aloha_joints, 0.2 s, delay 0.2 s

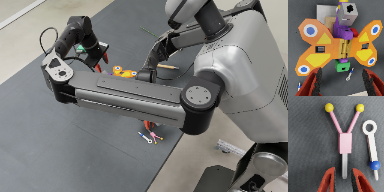R joints 7 177 -67 -27 -87 -51, 220 81 31, -18 20 -96, 37 92 13, 17. L joints -43 161 -87 -10 74 -72, 456 42 228, -7 -30 -95, 0 -95 30, 41. Camera -115 694 983, 34 -58 -74, -86 -50 0
[-0.753, 2.818, -1.516, -0.182, 1.289, -1.252, 0.42, 0.120, 3.085, -1.164, -0.467, -1.526, -0.882, 0.17]

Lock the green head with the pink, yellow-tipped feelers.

[-0.753, 2.818, -1.516, -0.182, 1.289, -1.252, 0.43, 0.106, 3.094, -1.169, -0.490, -1.537, -0.883, 0.17]
